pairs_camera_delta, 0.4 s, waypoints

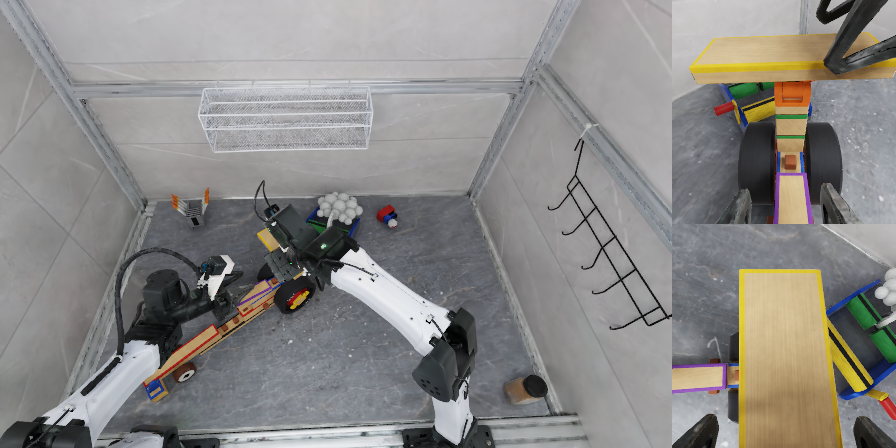R -103 68 795, -31 5 95, 81 -51 29, 79. L -217 135 811, 71 -30 64, 66 59 -47, 42. Camera 912, 2 -61 -79

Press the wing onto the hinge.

R: position x=+34 y=-21 z=-25 rotation rx=+7.3 ry=-11.0 rz=-2.5 grip=+1 | L: position x=+19 y=-30 z=-18 rotation rx=-8.2 ry=-9.2 rz=+5.0 grip=-18
